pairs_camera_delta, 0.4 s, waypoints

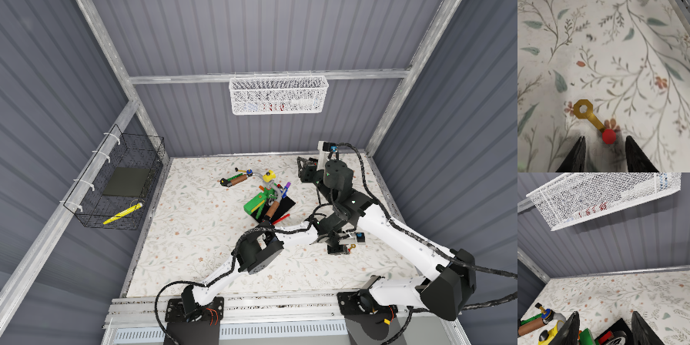R 163 -43 758, -32 -59 74, 91 2 41, 47. L 357 310 879, 71 53 46, -16 76 -63, 37. Camera 898, -1 -64 -77

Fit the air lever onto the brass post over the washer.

R: position x=+0 y=+1 z=+0 rotation rx=-0.2 ry=+0.1 rz=-0.1 grip=-1 | L: position x=+5 y=+5 z=+4 rotation rx=+0.1 ry=-1.4 rz=-0.7 grip=+1
